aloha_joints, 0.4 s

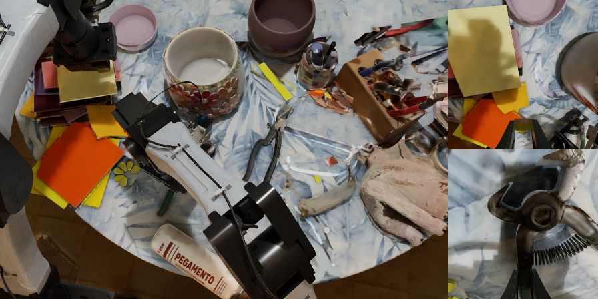R joints 51 131 104 -65 2 72, 272 80 23, 0 -6 -100, -35 -93 5, 14. L joints 1 117 110 -76 3 -15, 421 248 155, 13 -5 -99, 27 -96 9, 20. Camera 60 -55 870, 32 7 -94, 20 -98 0
[0.016, 2.038, 1.923, -1.325, 0.055, -0.267, 0.21, 0.896, 2.287, 1.807, -1.133, 0.034, 1.260, 0.15]

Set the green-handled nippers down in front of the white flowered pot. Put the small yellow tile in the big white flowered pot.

[-0.019, 2.077, 2.004, -1.351, -0.036, -0.289, 0.16, 0.903, 2.295, 1.811, -1.101, 0.045, 1.260, 0.00]
